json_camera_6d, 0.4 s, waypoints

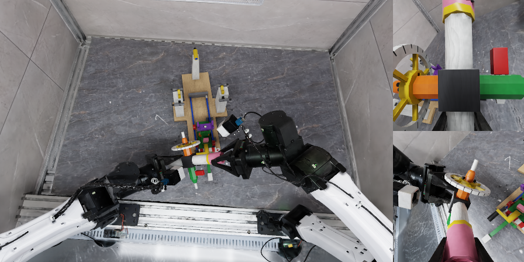R 60 75 601, -83 14 54, 40 -53 75, 31. L -50 92 669, 82 -31 48, 26 95 15, 26. Camera 829, 1 -34 -94
{"right": {"position": [0.060, 0.075, 0.601], "rotation": [-0.388, -0.838, -0.383, 0.401, -0.528, 0.748], "gripper": 0.031}, "left": {"position": [-0.050, 0.092, 0.669], "rotation": [0.508, -0.003, -0.861, 0.264, 0.952, 0.153], "gripper": 0.026}}

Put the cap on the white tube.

{"right": {"position": [0.060, 0.075, 0.602], "rotation": [-0.346, -0.892, -0.291, 0.440, -0.428, 0.789], "gripper": 0.016}, "left": {"position": [-0.050, 0.091, 0.670], "rotation": [0.518, 0.015, -0.855, 0.263, 0.948, 0.176], "gripper": 0.012}}
